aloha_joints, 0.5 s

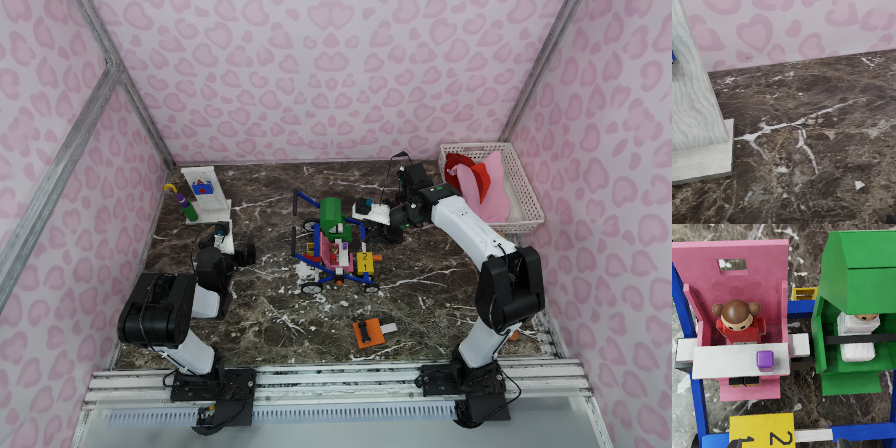R joints 18 97 79 -50 -39 -61, 330 -82 183, 8 70 -71, 100 -6 5, 43. L joints -3 91 15 63 0 3, 376 288 107, 97 -4 -24, -6 -100 -6, 95. Camera -178 11 986, 55 -1 -83, -2 -100 0
[-0.046, 1.587, 0.256, 1.102, 0.001, 0.060, 1.00, 0.316, 1.690, 1.383, -0.866, -0.687, -1.066, 0.45]

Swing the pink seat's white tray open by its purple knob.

[-0.046, 1.587, 0.256, 1.102, 0.001, 0.060, 1.00, 0.356, 1.720, 1.394, -0.895, -0.714, -1.077, 0.40]
